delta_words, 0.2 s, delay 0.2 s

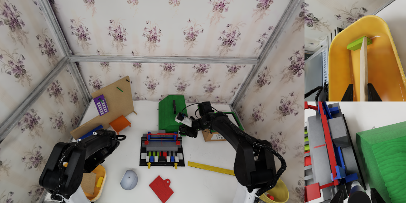R 165 723 468, -64 74 21, 30 -2 95, 33. L -351 751 261, -75 61 -28, 22 61 76, 20. Camera 851, 0 72 70, 100 1 0

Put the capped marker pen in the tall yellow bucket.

R left 2 down 14 away 4 tipnear 1 tipright 1 open 1 L right 38 up 34 away 30 tipnear 1 cw 12 tipright 9 open 34
